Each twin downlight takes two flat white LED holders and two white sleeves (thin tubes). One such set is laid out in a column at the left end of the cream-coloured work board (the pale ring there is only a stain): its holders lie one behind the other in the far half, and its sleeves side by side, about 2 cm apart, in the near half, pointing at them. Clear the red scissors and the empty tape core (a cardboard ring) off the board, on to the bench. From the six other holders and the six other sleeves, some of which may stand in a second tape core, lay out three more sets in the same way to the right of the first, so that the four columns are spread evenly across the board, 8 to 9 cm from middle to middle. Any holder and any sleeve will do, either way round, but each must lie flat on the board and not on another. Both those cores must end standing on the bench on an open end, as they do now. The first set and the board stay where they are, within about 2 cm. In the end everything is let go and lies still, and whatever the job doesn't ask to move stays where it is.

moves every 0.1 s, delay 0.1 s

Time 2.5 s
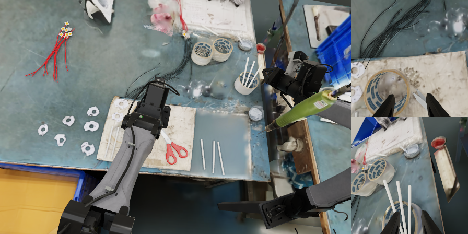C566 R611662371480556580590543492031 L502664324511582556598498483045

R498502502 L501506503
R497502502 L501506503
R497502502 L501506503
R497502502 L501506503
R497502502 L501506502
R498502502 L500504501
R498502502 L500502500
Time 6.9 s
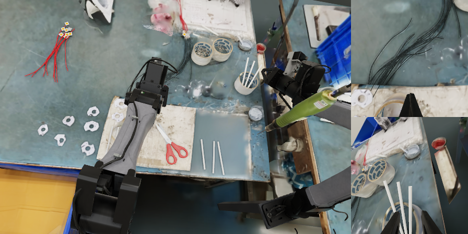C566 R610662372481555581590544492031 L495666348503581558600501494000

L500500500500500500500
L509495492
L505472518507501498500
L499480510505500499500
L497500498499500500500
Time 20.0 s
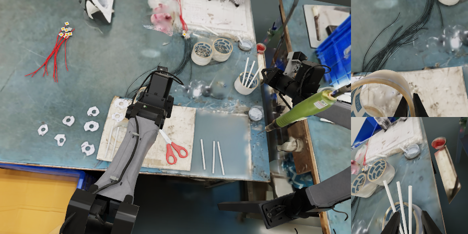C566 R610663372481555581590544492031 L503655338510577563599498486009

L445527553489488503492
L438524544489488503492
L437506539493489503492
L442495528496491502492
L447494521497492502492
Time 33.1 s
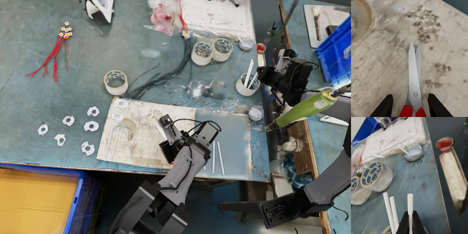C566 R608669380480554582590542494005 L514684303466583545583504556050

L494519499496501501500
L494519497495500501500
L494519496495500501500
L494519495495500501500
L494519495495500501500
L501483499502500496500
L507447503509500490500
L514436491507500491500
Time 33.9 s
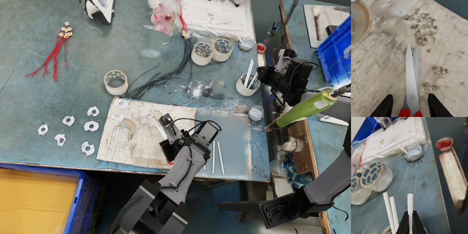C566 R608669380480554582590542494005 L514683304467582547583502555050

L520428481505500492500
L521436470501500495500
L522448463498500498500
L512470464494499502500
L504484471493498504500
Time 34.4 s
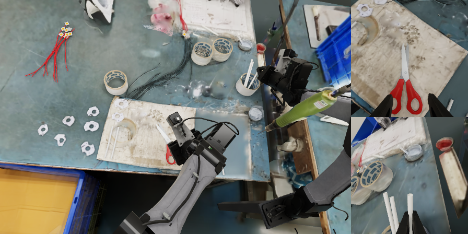C566 R608669380480554582590542494005 L521665298472582550584496554050

L498489481495497503500
L498491488497497502500
L500491493
L502491496
L503492497
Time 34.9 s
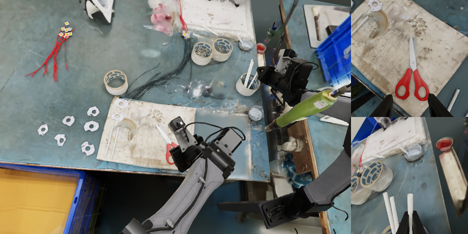C566 R608669380480554582590542494005 L520663292468583545583502555050

L504492497
L503493498
L502496498
L500498498
L500497499
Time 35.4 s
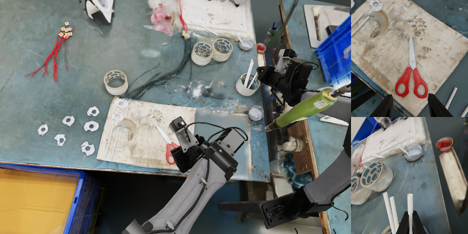C566 R608669380480554582590542494005 L521662292468583545583502556050

L501497499
L501497499
L501497499
L501497500
L501497500
L501498500
L501498500
L501498500
L501498500
L501498500
L501498500
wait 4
L499502504501500499500
L497505508502500497500
L493520519502501495500
L490534529502501493500
L485542534501501493500
L486546536501502492500
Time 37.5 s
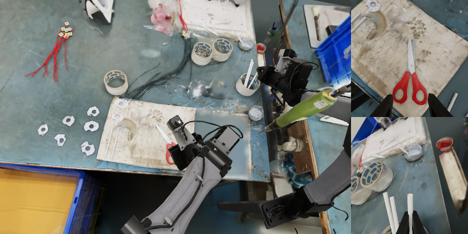C566 R608669380480554582590542494005 L518666297469583546582499558050

L492545528500504493500
L496542520499505494500
L501534512498505495500
L502529507497504497500
L501527503496504498500
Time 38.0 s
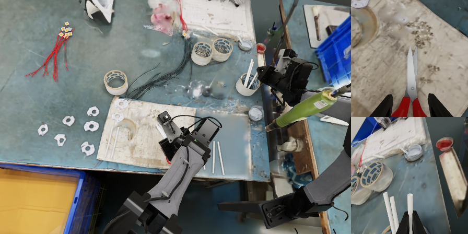C566 R608669380480554582590542494005 L515678303471584546582497557050

L499528500495503499500
L498528498494502499500
L497529497494502500500
L496529497494502500500
L496528497494502500500
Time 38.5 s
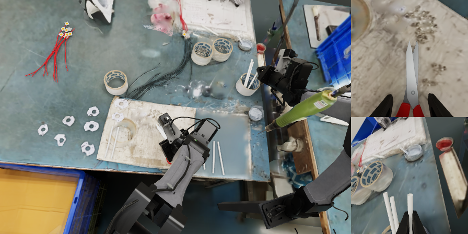C566 R608669380480554582590542494005 L514683303470585543583501556050

L497523498495502499500
L497521498495502498500
L497521498495502498500
L497521498496501499500
L497521498496502499500
L497521498495501498500
L497521498495501498500
L497521498495502499500
L503484502503502493500
L509446506511502488500
L514434495509502489500
L518429484506502491500
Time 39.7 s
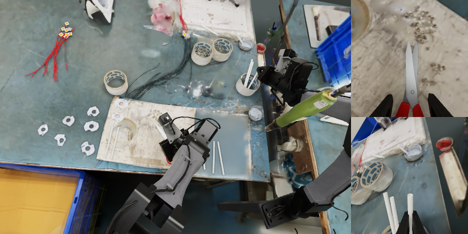C566 R608669380480554582590542494005 L515679303472585546583497556050

L517443472500501495500
L515458465496501499500
L505482466492499503500
L498495473491498505500
L495500483494498503500
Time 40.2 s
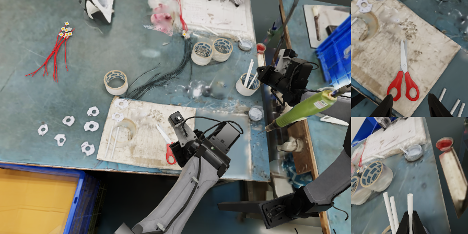C566 R608669380480554582590542494005 L522660295476585547584494553050

L495501491496498502500
L497502495
L499501498
hold
hold
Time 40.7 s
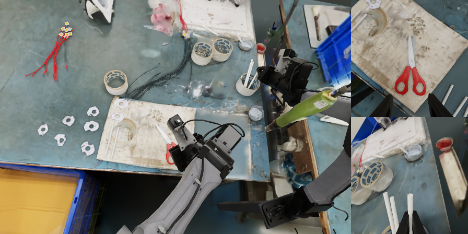C566 R608669380480554582590542494005 L521660292473586543583498555050

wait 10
L499505504501500499500
L498508509502500498500
L494523520503500498500
L491538529503501498500
L485548534503501499500
L483547536504501499500
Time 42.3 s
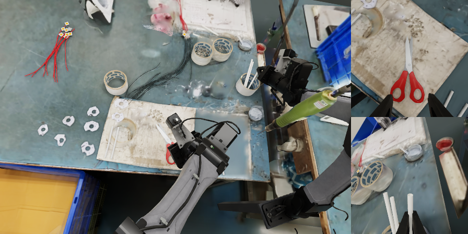C566 R608669380480554582590542494005 L520666296473585544583497556050

L489538529504502499500
L493530523504503498500
L496525514502503499500
L496522507500503500500
L496521503498503501500
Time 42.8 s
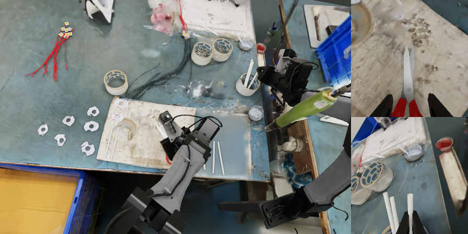C566 R608669380480554582590542494005 L516679304472585545582497556050

L494522500497502502500
L493523498496502502500
L492524497496501502500
L492523497496501502500
L492524496495501502500
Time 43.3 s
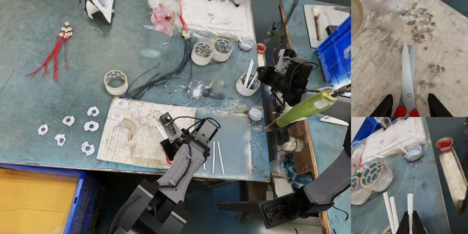C566 R608669380480554582590542494005 L515684304470585543583501556050

L492523496495501502500
L492523496495501502500
L492523496496501502500
L492523496496501502500
L492523496496501502500
L492523496496501502500
L492523496496501502500
L492523496496500502500
L492523496496500502460
L492523496496500502460
L493523495495501501468
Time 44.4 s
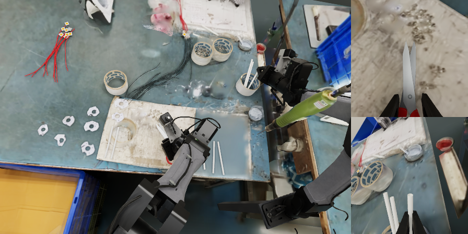C566 R608669380480554582590542494005 L515684304469585544583501555026

L493523495495501501481
L493523495495501501482
L493523495495501501482
R501468505505500501500 L499478503505501494490
R503435509510500501500 L505433511516501486490
R505422513510500501500 L502417519519502485490
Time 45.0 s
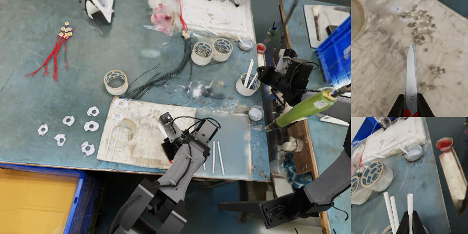C566 R608667380480553582590542494005 L515683304470584544583501555020

R506420516509500501500 L498405528521502484490
R508441511503500500500 L484440543512503491490
R509467504497500500500 L474479555502505498490
R508485499494500499500 L462506563495508502490
R506489498494499499500 L454522564490511505490
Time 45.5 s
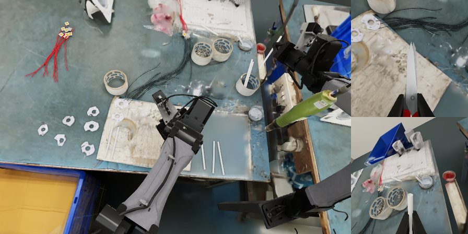C566 R609639386480543588590544499005 L511661318480579557582481554020

R504498489494500499500 L448517560491513505490
R503505481495500499500 L446504558495514503490
R506511460491502497500 L443494555499515502490
R508518441487504496500 L440492552501515502490
R510524423482506495500 L436495546501515503490
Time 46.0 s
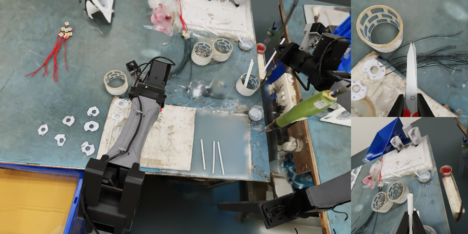C566 R610637378480548585590543496005 L487666343480583552586490550020

R512525414480507493500 L432499541500516503490
R512527409480506492500 L430499535501516504490
R509529407480505492500 L427498532502516504490
R504530405481503492500 L426497525503515505490
R500528404482501492500 L425496523504515506490
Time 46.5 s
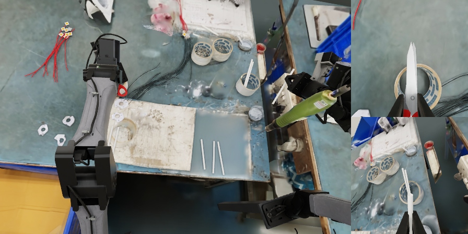C566 R613638342488563577592536485005 L453666359481582554591494541020

R494527404485497492500 L433508515503515505490
R489527404487493493500 L440519511501514504490
R481529406489486494500 L458529506499513502490
R476531408490481494500 L473532505498511501490
R473533411489474495500 L489528503498510499490
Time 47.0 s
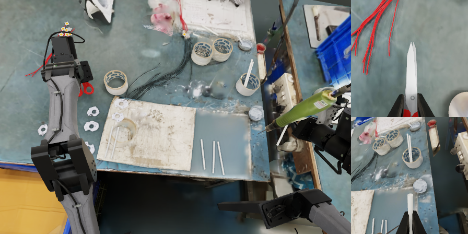C566 R605638309480565574595533497005 L429674360481583553594499535020

R473536413488470495500 L498521505499508499490
R475533421485468493500 L502512507501507499490
R474532426481465491500 L501507507503505499490
R471522441476469486500 L501505506503505499490
R468508454475474483500 L501506506503504499490
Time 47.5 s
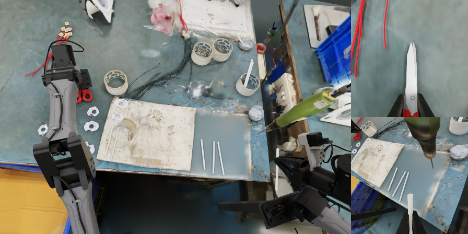C566 R590644277449570551585532541005 L428683359484586548595500531020

R456497477476485479500 L501510505502504498490
R449496495479494478500 L501513505501504498490
R441500512483505479500 L501517504501504498490
R438502524487512481500 L501516504501504498490
R436505537491519485500 L501517503501504498490
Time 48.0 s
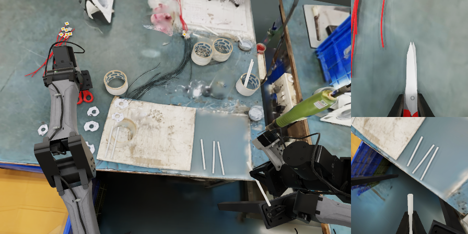C566 R567643271462591516583526550005 L428685359484587548595500531020

R436509547494524487500 L501520502500504498490
R437519555496527488500 L501524502499504498490
R437532559497529487500 L502527501499504498490
R439552559497530485500 L502527501499504497490
R440565558498531484500 L502527500498504497490
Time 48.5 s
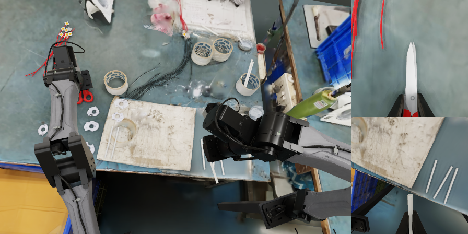C566 R536648289477596514595519524005 L428686359484586548595500531020

R450566549500528486500 L502526499498503497490
R460564541501525488500 L502526499498503497490
R481555527501520488500 L502527498498503497490
R492549519501516488500 L502526498498503497490
R508546508499511486500 L502527498498503497490
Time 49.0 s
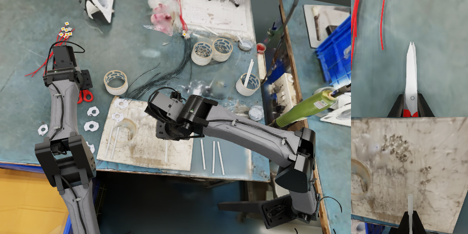C566 R511668306486597518599515496005 L428686360484586548595500530020

R516546502498507484500 L502527498498503497490
R521543499497504484500 L502527498498503497490
R520540499498502484500 L502527498498503497490
R520538498498502485500 L502527498498503497490
R521538498498502485500 L503526497497503497490
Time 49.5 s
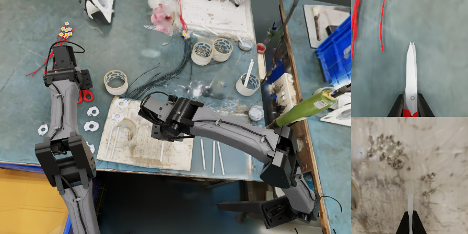C566 R510677307492598517599509490005 L428686360484586549595500530020

R521538498497502485500 L503526497497503497490
R522539498497501484500 L502526497497503497490
R522541497497501484500 L503526497497503497490
R523540496497501484500 L503526497497503497490
R522533497498501485500 L503526497497503497490
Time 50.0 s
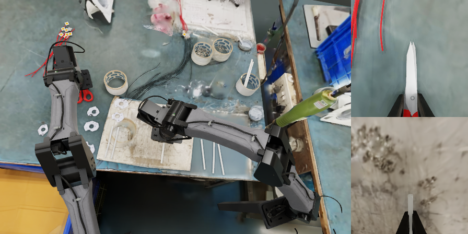C566 R512685307498599514599504489005 L428686360484586549595500530020

R521527497498501487500 L502526497497503497490
R521527497498501487500 L503526497497503497490
R521527497498501487500 L503526497497503497490
R521527497498501487500 L503526497497503497490
R521527497498501487500 L503526497497503497490
R521527497498501487500 L503526497497503497490
R520527497498501487500 L503526497497503497490
R520527497498501487500 L503526497497503497490
R520526497499501487500 L503526497497503497490
R520526497499500488500 L503526497497503497490
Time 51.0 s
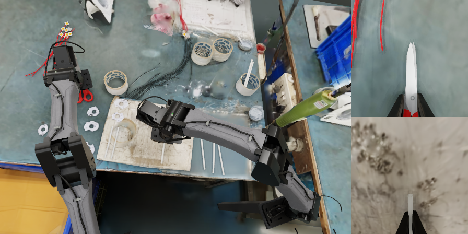C566 R512685307499599514599503489005 L428686360484586549595500530020

R520526497499500488500 L502526497497503497490
R520526497498500488500 L503526496497503497490
R520526497498500488500 L502526496497503497490
R516507499500500493508 L502507500501503498518
R511487501503501497508 L500487503504503499518
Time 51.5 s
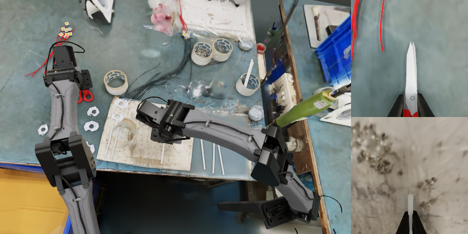C566 R511685307499599514599503489007 L428686360484586549595500530021

R508442503507501507506 L499446507511503501516
R503396504511501517500 L498405507517502504500
R510372498513499522500 L501395502516501503500
R517365494513497523500 L504390498516500502500
R540415479507492511522 L514415483507498498530
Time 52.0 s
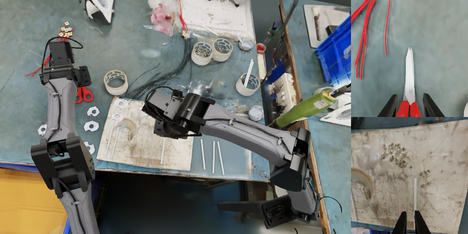C566 R512660307484596523598519490013 L428675361484583554596499529036

R555470469500487497522 L523450467496496493530
R569512457495481488511 L530480450486493489516
R570521452494477488500 L537494440480491488500
R570509446495474494500 L538493440481491489500
R565493445497473501500 L533483446484491491500
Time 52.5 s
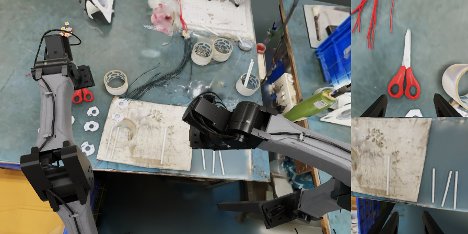C566 R537651293488598518599512504034 L436668347488591540593496536066

R562487445500472507500 L522484459488492494500
R562489445501472509500 L514491468490493496500
R564494450504474512500 L508503477492495498500
R565496458506478514500 L506511483492497498500
R564502471510485516500 L504512489494499499500
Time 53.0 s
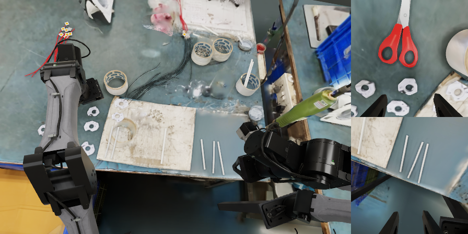C566 R569647272475596516592519533034 L443673334494598521590496544066

R562507483513492516500 L503515493495499500500
R558513504517504512500 L503520493494499499500
R553515519519513509500 L503522492493499499500
R544509539517522502500 L503516493495500500500
R538505553515527496500 L503507495497500500500
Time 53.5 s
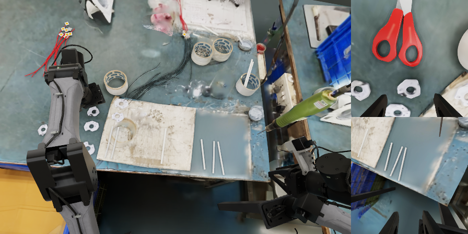C566 R593649273462584538592529527034 L443679332495599516590497544066

R532497567510527492500 L503499496
R530493579509526490500 L502498497
R531492589507524490500 L502498497
R529483596510520491500 L502498497
R524478603514514494500 L502498497
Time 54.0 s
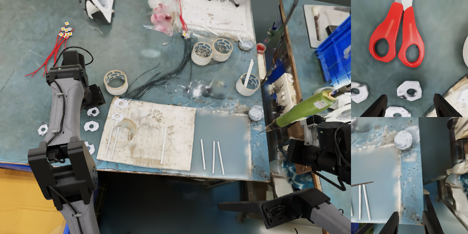C566 R610655299497589545598513482034 L443680332495599515590498544066

R519479607516509494500 L502498497
R510484607516503496500 L502498497
R502485608518499497500 L502498497
R493483608520495499500 L501498497
R487482607522494500500 L500498497
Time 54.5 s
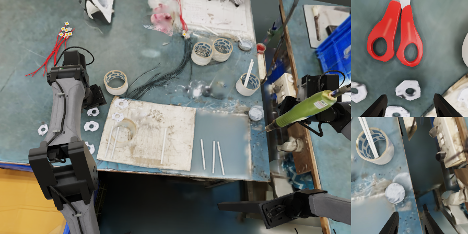C566 R614657335505588548596508474034 L444680332495599515590498544066

R479479605523491501500 L499498498
R472476604524490503500 L499497499
R468477593523489504500 L499495501
R466478582522488504500 L499495501
R467480562519488504500 L499495501
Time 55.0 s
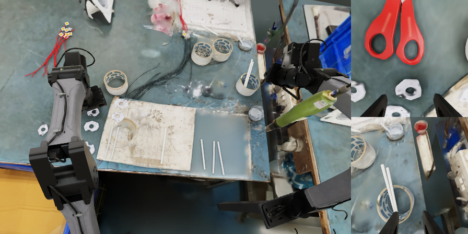C566 R609657367503579561597512480034 L444681331495599513590498544066

R471481548516489503500 L499495501
R478488532511492502500 L499495501
R483496522508493502500 L499495501
R486501516505494501500 L499495501
R487504513504494501500 L499495501
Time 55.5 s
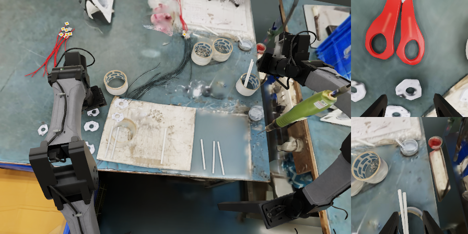C566 R604659379498575566598514487034 L444681331495599513590499544066

R487499512505495501500 L499495501
R487493512506495502500 L499495501
R487489512507495502500 L499495501
R488488513507495502500 L499495501
R488488512507495502500 L499495501
R488488512507495502500 L499495501
R488488512507495502500 L500495501
R488488512507495502500 L500496501
R488488512507495502500 L500496501
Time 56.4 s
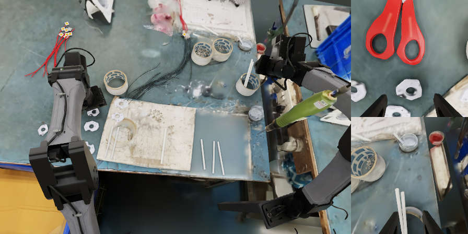C566 R604662379498576565598514487034 L444681331495599513590499544066

R489489511506495502500 L499496501
R492492509505497501500 L500496501
R495495506503498500500 L500496501
R498497504 L500496501
R499499503 L500496501
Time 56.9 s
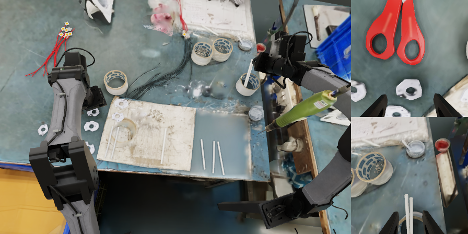C566 R602660381495573568598516491034 L444681331495599513590499544066

R499498502 L499496501
R499499502 L500496501
R499499502 L500496501
R499499502 L500496501
R499499502 L500496501
R499499502 L500496501
R499499502 L499496501
R499499501 L500496501
L500497501
L500497501
L500497501
R498497511502500501500 L499501500
R496495521504500501500 L498505500499499500500
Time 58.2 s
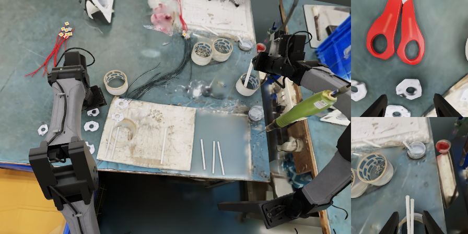C566 R601659382494572569598515492034 L444681331495599513590499544066

R496500525504500501500 L498509500
R496506521 L498513500498499500500
R497509514 L498517499497500499500
R498509510 L499521498496500499500
R499504506 L499525497495500499500
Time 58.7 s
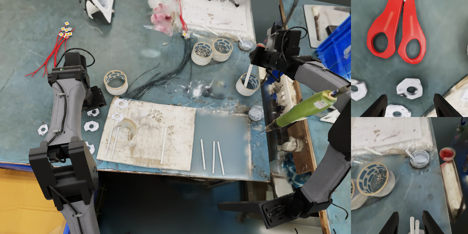C566 R600661390494570571598516492034 L444681331495599513590499545066

R499500504 L499530496494500499500
R500504497499500500500 L500536495493500498500
R501510492497500500500 L500541493491500498500
R501511492497500500500 L500540494492500498500
R501510492497500500500 L500535495493500498500
